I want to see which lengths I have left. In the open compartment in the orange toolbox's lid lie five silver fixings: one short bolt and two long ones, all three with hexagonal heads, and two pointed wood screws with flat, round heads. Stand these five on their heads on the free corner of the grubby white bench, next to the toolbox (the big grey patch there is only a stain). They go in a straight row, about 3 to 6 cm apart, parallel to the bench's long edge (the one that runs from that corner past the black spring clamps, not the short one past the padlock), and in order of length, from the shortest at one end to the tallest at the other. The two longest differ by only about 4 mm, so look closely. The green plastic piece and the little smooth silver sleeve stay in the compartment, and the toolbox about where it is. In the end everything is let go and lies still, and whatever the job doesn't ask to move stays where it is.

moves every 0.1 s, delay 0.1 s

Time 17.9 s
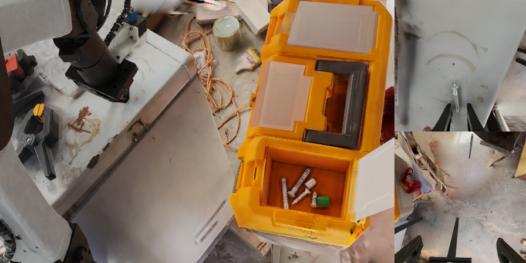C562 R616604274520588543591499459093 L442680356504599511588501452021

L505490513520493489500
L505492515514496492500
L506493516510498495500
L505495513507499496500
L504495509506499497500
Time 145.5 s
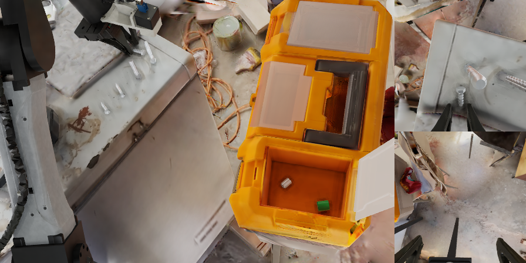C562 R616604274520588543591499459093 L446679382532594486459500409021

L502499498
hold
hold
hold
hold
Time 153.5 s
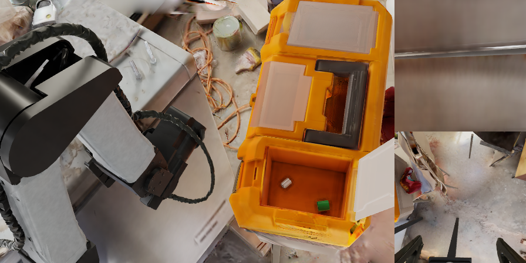C562 R616604274520588543591499459093 L429677341426529561436497423024

L506490497503504503500
L510489494502507503500
L512487492503509502500
L516481490504510501500
L518475489504510501500
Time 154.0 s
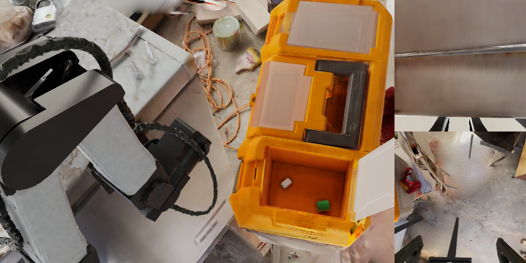C562 R616604274520588543591499459093 L433677339432529567429496430024

L519463488504502501500
L515454484502494502500
L511450482502485504500
L504447474502480507500
L496455475500482509500
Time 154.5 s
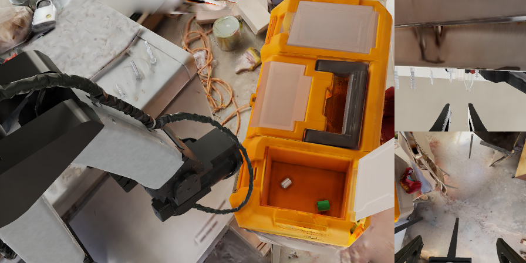C562 R616604274520588543591499459093 L444669336436532570427502432024

L493460480502486509500
L490466486503491508500
L488475491502495508500
L492482496501499507500
L497485500501501505500
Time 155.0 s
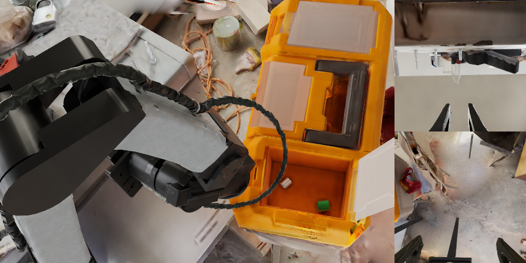C562 R616604274520588543591499459093 L443661330425529559437499422024

L499487503502502504500
L500488503502502504500
L501489504502502504500
L501491504501503503500
L501494504501503502500
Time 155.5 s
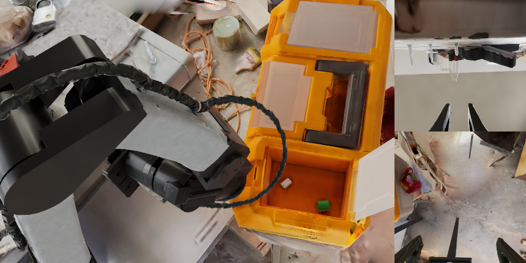C562 R616604274520588543591499459093 L442659330424527559438498421024

L501497502
L500498501
hold
hold
hold
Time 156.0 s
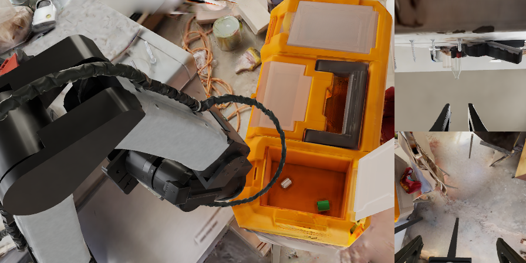C562 R616604274520588543591499459093 L443658331425525561436498423024

hold
hold
hold
hold
hold
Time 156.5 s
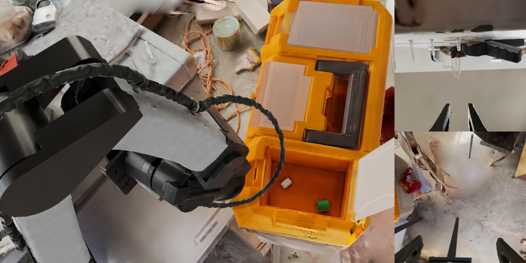C562 R616604274520588543591499459093 L442658331425525561436497423024

hold
hold
hold
hold
hold
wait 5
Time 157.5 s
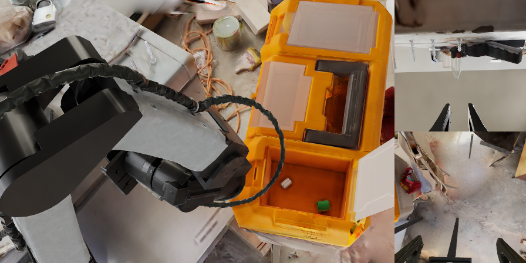C562 R616604274520588543591499459093 L442658331425525561436498423024

done
